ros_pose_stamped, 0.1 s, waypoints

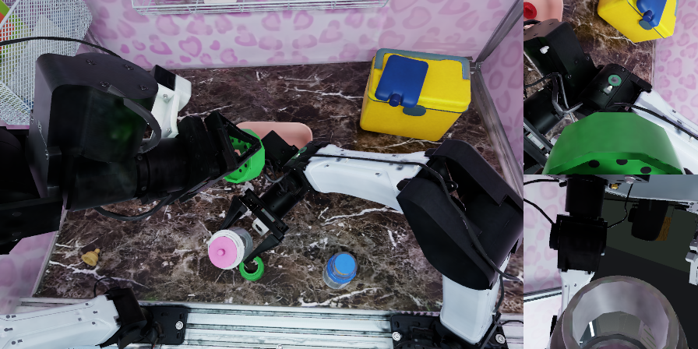R 138 89 150, -69 70 -17, -68 -72 -14, 66. L 193 62 367, 48 -59 -65, 5 -72 70, 68. Camera -4 -8 699, 46 9 -88, 4 -100 -8
right_pose: {position: {x: 0.1380, y: 0.0892, z: 0.1504}, orientation: {x: -0.727, y: 0.241, z: 0.574, w: 0.290}}
right_gripper: {position: 0.0658}
left_pose: {position: {x: 0.1934, y: 0.0616, z: 0.3674}, orientation: {x: 0.900, y: 0.118, z: 0.221, w: 0.358}}
left_gripper: {position: 0.0676}

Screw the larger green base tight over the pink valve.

right_pose: {position: {x: 0.1380, y: 0.0896, z: 0.1497}, orientation: {x: -0.728, y: 0.242, z: 0.572, w: 0.289}}
right_gripper: {position: 0.0243}
left_pose: {position: {x: 0.1684, y: 0.0673, z: 0.4029}, orientation: {x: 0.866, y: 0.184, z: 0.196, w: 0.423}}
left_gripper: {position: 0.0273}
